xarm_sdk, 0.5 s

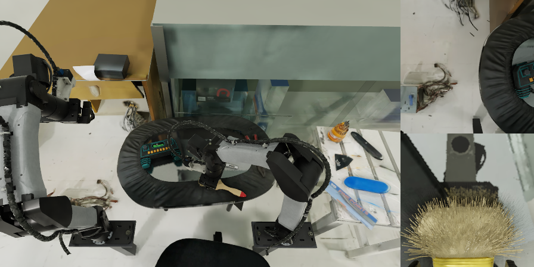R 190 -65 27, 1 1 -100, 92 -40 0, 63. L 271 355 312, 46 -1 -89, -1 -100 0, 93. Camera -163 -11 872, 56 -1 -83, 0 -100 1
right.set_servo_cartesian([190.4, -65.3, 27.3, 179.8, -0.6, 66.5])
right.set_gripper_position(570)
left.set_servo_cartesian([271.1, 354.8, 311.9, 179.9, -27.4, -0.4])
left.set_gripper_position(850)

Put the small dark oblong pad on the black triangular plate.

right.set_servo_cartesian([214.0, -78.3, 52.8, 179.9, 0.6, 61.9])
right.set_gripper_position(529)
left.set_servo_cartesian([271.1, 354.8, 312.0, 179.9, -27.4, -0.4])
